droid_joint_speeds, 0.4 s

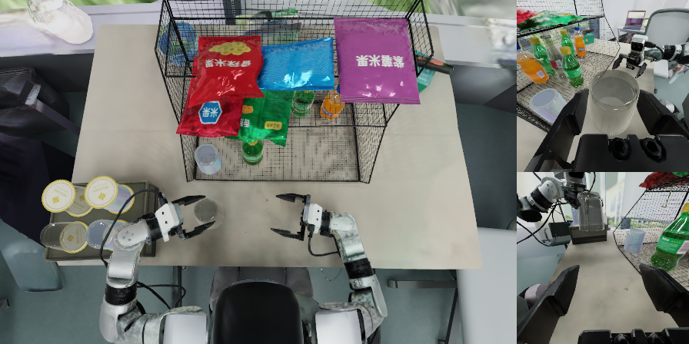R joints -8 -34 8 -6 30 0 66, 229 -49 86, 21 98 -7, 98 -21 -3, 81. L joints -2 57 26 -31 -48 38 -61, 229 122 170, 36 -88 -32, -92 -39 1, 59. Camera 136 -3 843, 26 0 -96, -3 -100 -1

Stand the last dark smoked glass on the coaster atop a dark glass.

[0.17, -0.20, -0.18, -0.24, 0.09, 0.19, -0.12, 0.00, 0.15, 0.16, 0.69, 0.01, -0.31, 0.41, 0.08, 0.42]
